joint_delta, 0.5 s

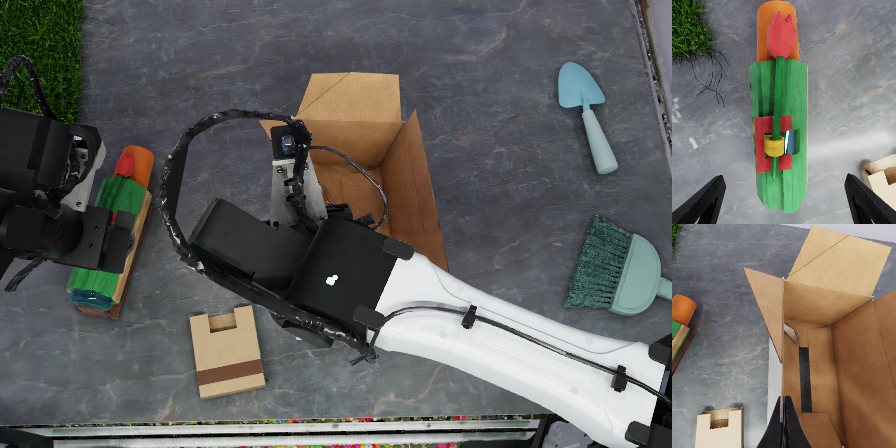R joints 64 97 91 -63 36 50, 253 -5 210, 66 1 -75, 10 -99 8, 3. L joints -13 74 58 -56 0 -1, 266 243 121, 29 -7 -96, -20 -98 1, 91. Camera 0 -2 850, 36 -6 -93, -2 -100 5

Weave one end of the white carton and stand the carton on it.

R553620590372598568497 L500497498500498500501
